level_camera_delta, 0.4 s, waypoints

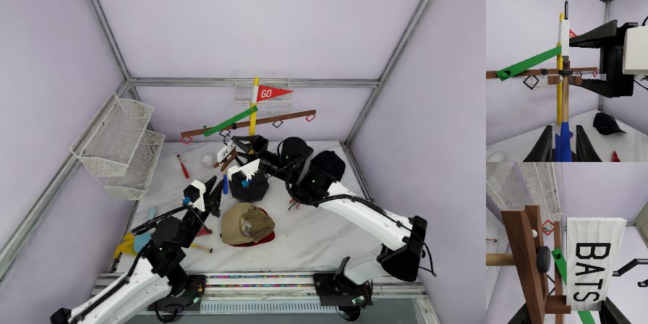R -17 446 424, -85 1 53, 4 -100 7, 57. L -71 517 346, 49 -28 83, 86 -1 -51, 24. Camera 885, 1 77 64, 100 -1 0

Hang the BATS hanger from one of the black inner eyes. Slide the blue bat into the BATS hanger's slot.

R500500500500500500490 L496511488499501501501
